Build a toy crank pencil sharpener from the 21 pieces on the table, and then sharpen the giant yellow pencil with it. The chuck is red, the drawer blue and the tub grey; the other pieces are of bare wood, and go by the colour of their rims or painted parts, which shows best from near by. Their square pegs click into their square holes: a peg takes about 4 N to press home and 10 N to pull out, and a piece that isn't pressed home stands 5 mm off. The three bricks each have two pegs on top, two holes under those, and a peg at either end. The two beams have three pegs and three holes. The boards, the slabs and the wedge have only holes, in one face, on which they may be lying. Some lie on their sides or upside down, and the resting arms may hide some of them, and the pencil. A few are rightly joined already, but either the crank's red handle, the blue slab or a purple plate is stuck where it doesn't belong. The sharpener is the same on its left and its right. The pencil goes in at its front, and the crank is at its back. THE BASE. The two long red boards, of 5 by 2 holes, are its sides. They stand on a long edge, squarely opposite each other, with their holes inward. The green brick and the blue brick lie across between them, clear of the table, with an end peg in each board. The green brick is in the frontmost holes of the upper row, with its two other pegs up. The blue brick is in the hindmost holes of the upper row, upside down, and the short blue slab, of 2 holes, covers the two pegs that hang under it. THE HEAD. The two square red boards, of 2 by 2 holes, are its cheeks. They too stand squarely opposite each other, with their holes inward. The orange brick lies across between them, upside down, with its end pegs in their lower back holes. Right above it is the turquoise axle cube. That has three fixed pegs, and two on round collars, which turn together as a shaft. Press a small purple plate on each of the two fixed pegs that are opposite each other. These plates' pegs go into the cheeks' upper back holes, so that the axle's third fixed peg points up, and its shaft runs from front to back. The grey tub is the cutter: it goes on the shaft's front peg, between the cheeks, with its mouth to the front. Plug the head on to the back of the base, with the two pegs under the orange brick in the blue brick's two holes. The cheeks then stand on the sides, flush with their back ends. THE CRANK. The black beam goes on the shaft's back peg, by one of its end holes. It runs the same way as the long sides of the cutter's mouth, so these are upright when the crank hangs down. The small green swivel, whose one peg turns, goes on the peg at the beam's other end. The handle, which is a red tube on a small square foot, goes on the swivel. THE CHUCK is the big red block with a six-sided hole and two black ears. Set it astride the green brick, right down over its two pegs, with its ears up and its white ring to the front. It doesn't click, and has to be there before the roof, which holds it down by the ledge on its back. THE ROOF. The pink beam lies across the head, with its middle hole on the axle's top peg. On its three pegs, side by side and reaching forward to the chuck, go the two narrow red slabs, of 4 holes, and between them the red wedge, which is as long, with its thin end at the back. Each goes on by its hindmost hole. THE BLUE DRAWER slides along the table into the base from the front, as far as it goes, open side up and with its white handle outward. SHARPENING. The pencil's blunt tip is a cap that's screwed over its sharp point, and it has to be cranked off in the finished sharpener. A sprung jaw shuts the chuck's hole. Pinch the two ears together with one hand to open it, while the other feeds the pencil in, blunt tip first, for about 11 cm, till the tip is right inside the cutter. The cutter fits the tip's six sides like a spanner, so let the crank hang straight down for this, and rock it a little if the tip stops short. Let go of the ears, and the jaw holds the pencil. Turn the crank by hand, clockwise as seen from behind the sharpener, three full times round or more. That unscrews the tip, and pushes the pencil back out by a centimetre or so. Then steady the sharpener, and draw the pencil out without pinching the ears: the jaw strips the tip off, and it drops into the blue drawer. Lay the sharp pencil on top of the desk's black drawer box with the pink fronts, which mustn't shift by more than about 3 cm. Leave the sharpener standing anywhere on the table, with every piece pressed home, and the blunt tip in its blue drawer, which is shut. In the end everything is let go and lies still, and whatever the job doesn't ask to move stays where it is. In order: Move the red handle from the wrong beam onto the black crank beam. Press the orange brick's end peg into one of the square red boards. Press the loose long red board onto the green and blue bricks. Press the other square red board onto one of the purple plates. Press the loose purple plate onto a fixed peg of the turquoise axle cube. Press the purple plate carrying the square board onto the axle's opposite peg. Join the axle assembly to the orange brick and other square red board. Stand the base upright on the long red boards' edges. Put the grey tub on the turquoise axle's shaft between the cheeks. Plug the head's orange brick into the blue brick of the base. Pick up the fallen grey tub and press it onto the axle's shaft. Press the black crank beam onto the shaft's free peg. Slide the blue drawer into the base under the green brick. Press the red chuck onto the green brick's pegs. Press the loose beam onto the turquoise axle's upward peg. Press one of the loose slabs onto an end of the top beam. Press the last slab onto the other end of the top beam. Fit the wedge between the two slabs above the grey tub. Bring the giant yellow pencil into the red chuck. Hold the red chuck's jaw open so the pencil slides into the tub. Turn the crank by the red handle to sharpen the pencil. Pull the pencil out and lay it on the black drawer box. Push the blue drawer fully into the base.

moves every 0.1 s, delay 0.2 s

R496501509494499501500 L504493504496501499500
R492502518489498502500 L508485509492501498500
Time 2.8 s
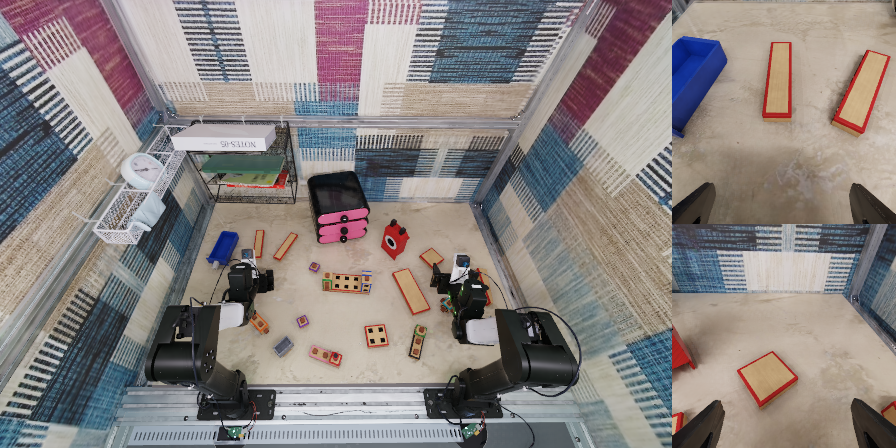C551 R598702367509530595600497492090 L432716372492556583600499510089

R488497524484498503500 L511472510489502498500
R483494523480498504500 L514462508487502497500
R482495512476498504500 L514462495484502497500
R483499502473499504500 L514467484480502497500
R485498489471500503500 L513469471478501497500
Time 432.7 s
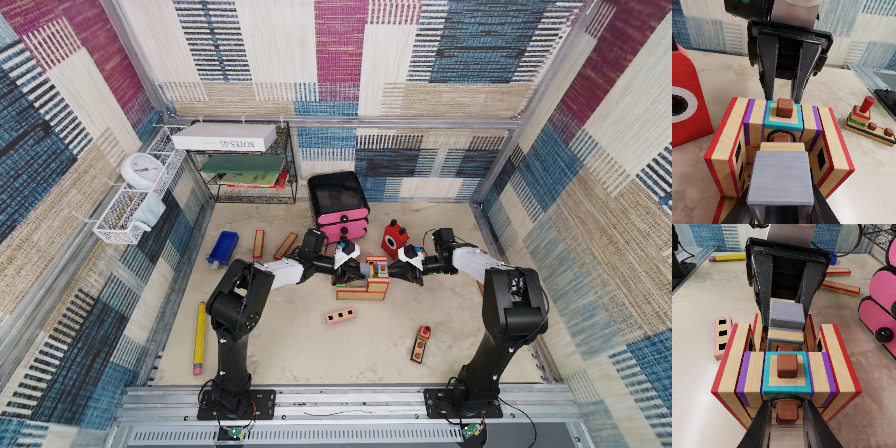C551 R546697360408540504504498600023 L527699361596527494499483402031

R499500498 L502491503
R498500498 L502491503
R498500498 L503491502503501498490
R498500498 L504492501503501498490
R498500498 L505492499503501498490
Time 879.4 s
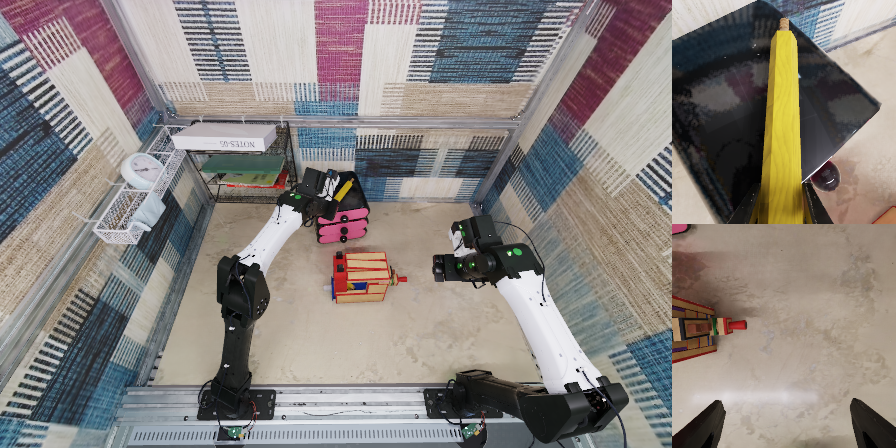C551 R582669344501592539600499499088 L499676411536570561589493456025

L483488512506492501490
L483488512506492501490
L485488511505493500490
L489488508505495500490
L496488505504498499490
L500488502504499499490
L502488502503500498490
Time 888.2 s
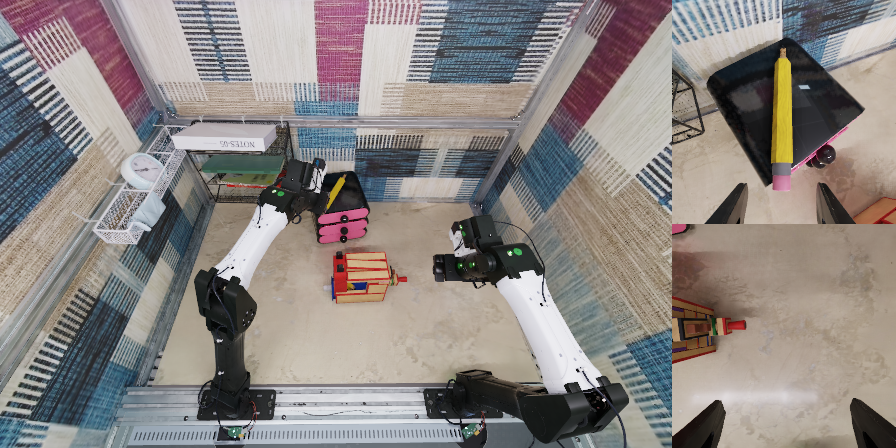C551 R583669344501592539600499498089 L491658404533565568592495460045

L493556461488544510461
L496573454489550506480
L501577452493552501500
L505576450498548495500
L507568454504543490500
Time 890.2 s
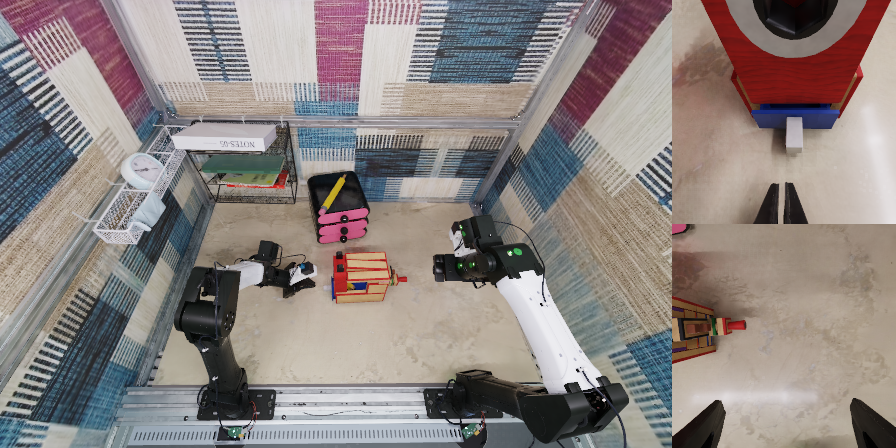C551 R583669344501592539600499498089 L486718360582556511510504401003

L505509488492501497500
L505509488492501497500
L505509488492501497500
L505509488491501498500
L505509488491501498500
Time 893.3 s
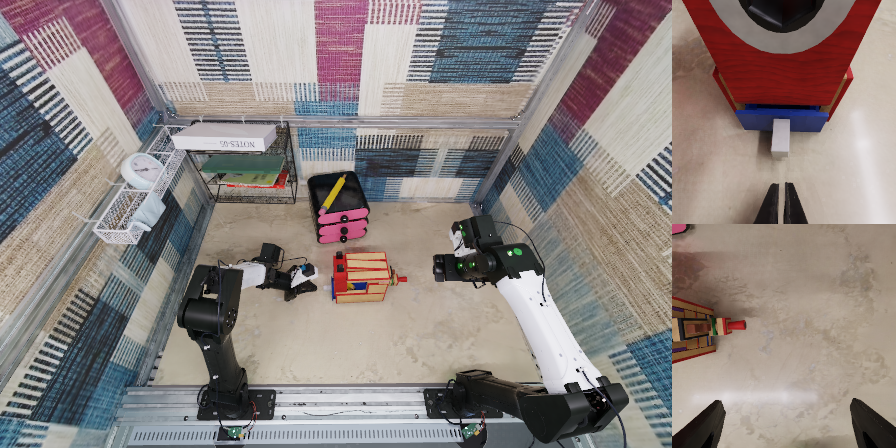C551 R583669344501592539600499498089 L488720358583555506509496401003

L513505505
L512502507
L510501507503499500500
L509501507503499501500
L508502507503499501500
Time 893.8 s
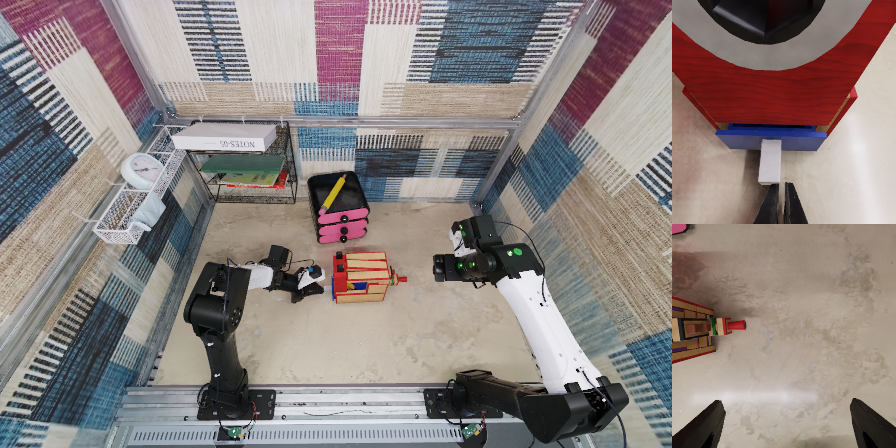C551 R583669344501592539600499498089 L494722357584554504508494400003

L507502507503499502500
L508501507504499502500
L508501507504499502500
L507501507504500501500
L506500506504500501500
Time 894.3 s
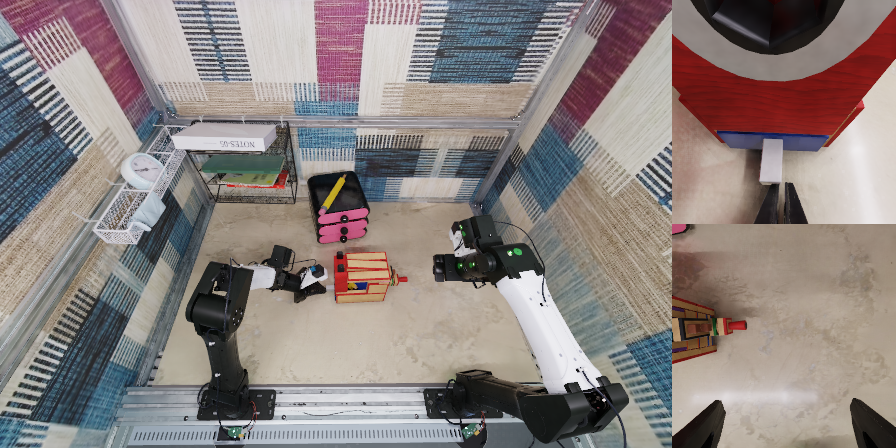C551 R583669344501592539600499498089 L495722357584554504509493401003

L506500506505500501500
L505500506505500501500
L496497505505501501500
L486494504505501501500
L481493503505501501500
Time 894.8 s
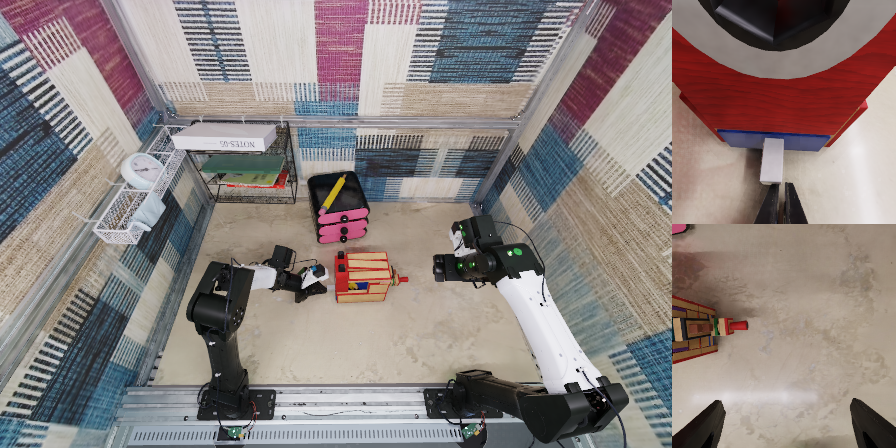C551 R583669344501592539600499498089 L496723357584554504510492401003

L480491503504500501500
L487489504505501500500
L494488504506502500500
L498487505506502500500
L499487507507501499500
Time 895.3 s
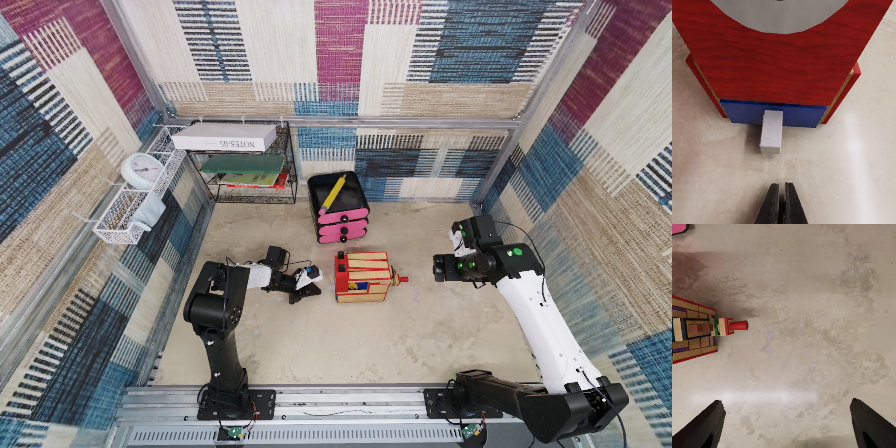C551 R583669344501592539600499498089 L491724356583555503510491401003

L499486508507500499500
L499486509507500499500
L499486509507500499500
L499486509507500499500
L499486509507500499500
L499486509507500499500
L499487509507500499500
L499488508506500499500
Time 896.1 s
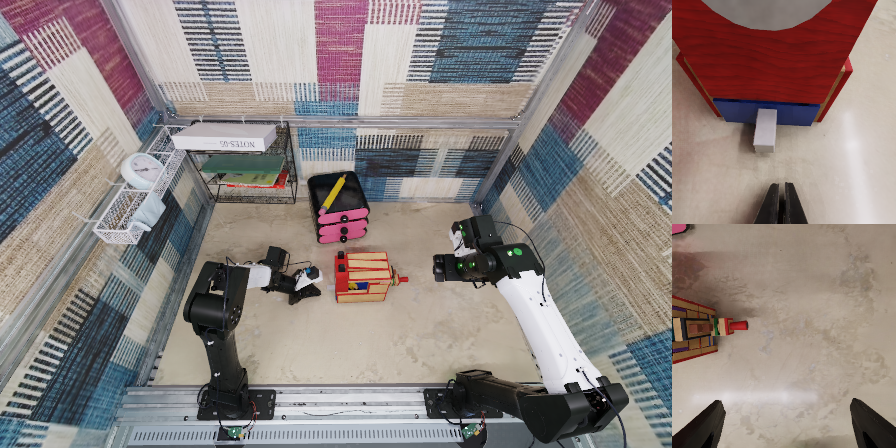C551 R583669344501592539600499498089 L491724355583555502509491401003

L499491507505500500500
L499494506504500500500
L499495506504500500500
L499495506504500500500
L499495506504500500500
L499495506504500500500
L499495506504500500500
L499495506503500500500
L500496505
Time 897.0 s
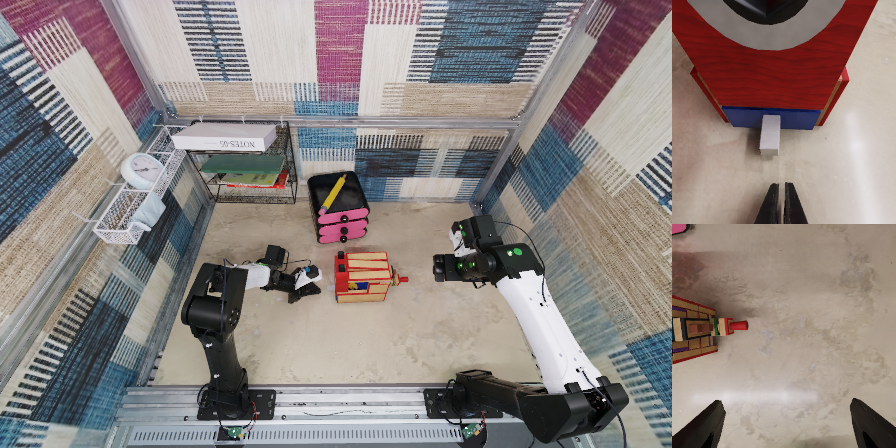C551 R583669344501592539600499498089 L491722356584555504509494401003

L500498503
hold
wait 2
L494493498
L488486497
L495478482500498502540
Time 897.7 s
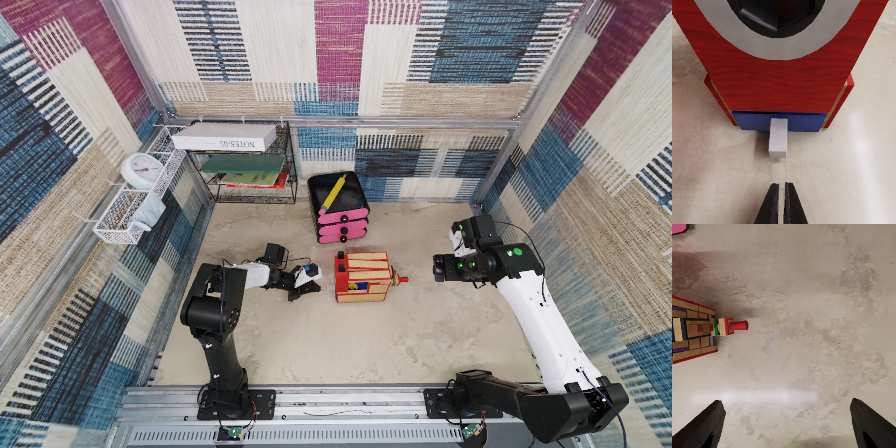C551 R583669344501592539600499498089 L491720358584554505508496400003

L507475467499498504540
L521479443497495504540
L529487431494491504528
L523497438493487503519
L516500455495484501506
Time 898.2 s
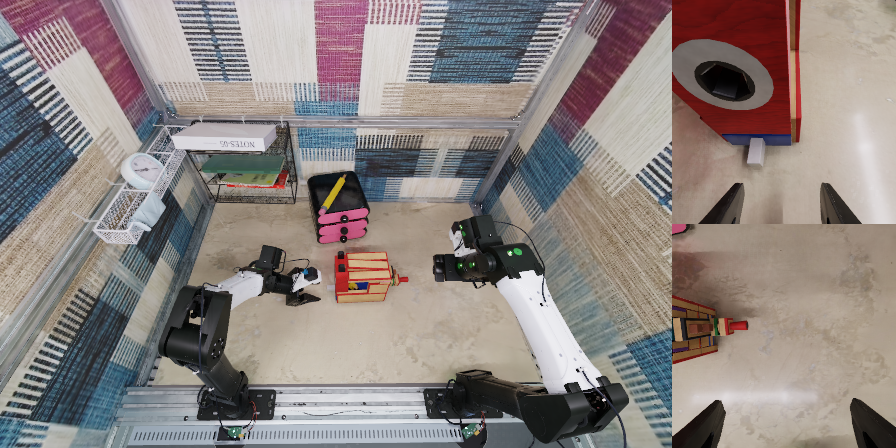C551 R583669344501592539600499498089 L492709346584554508509502400057

L507503477496484500500
L503506488496485499500
L501506499497489500500
L499507503497492501500
L499507505498494501500
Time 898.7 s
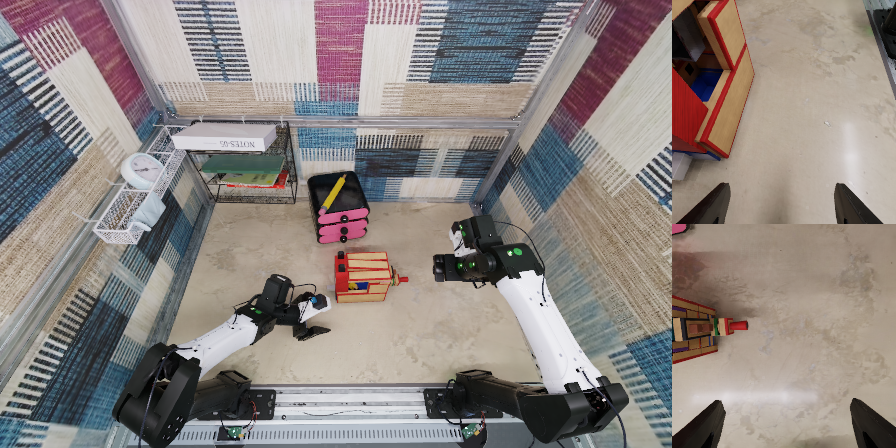C551 R583669344501592539600499498089 L498706327584553514517499402069

L498508503498495502500
L498508503499496502500
L498509502499496502500
L498509502499496502500
L498509501499496502500
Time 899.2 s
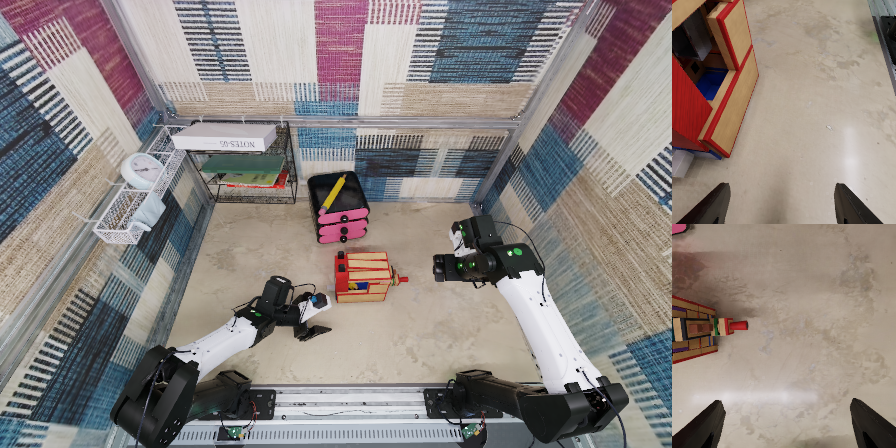C551 R583669344501592539600499498089 L498705328584553516521497402069

L498509501499497503500
L498508501499497503500
L498508501499497502500
L498508501499497502500
L498508501499497502500
L498508501499497502500
L498508501499497502500
L499507501499498502500
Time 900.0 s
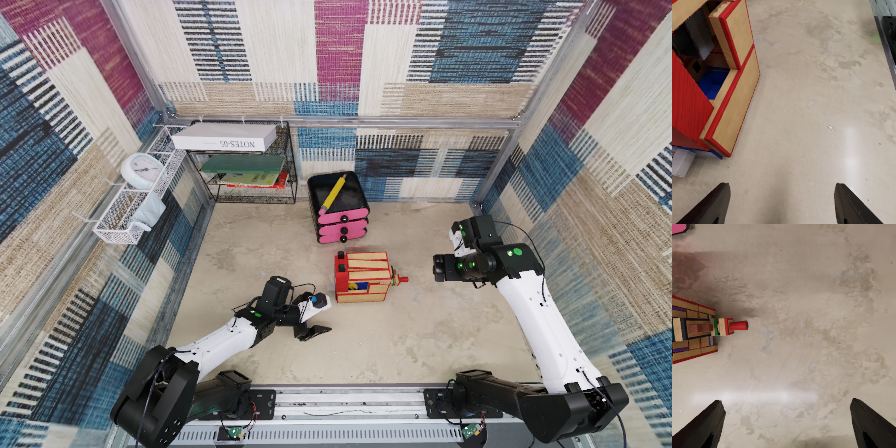C551 R583669344501592539600499498089 L498705328583553517522497402069

L500505501
L500504500
L500504500
L500504499
L500504499
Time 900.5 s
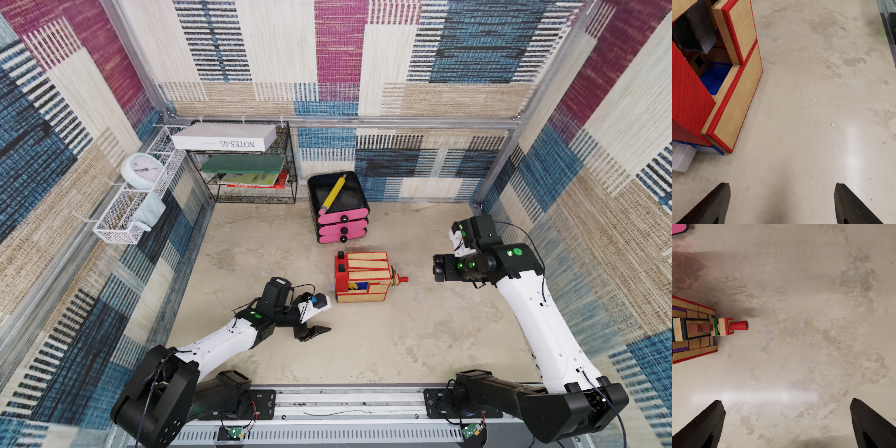C551 R583669344501592539600499498089 L497706328582553519523497403069

L500504499
L500504499
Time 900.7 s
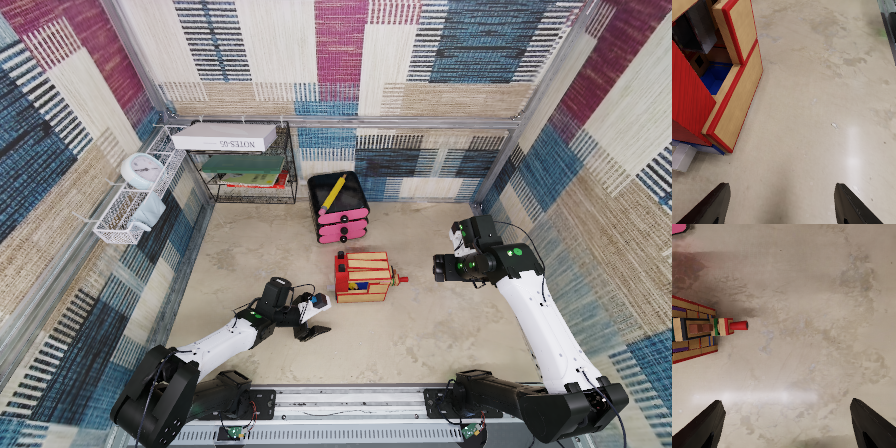C551 R583669344501592539600499498089 L497706328582553519524498403069

done
